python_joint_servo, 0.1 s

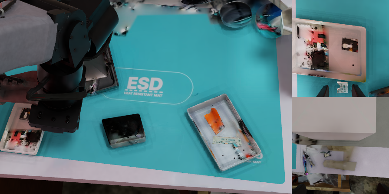R joints -14 77 98 -84 -7 -12, 276 -355 316, 46 2 -89, 0 -100 -2, 92. L joints -24 113 72 -55 -14 -113, 313 226 19, 0 28 -96, 100 -3 -1, 31. Camera -2 -6 703, 45 12 -88, 6 -99 -11
right.servo_j([-0.241, 1.344, 1.716, -1.469, -0.114, -0.204])
right.gripper.move(0.092)
left.servo_j([-0.417, 1.975, 1.254, -0.958, -0.252, -1.971])
left.gripper.move(0.031)

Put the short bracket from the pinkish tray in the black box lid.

left.servo_j([-0.415, 2.010, 1.257, -0.956, -0.254, -1.970])
left.gripper.move(0.032)
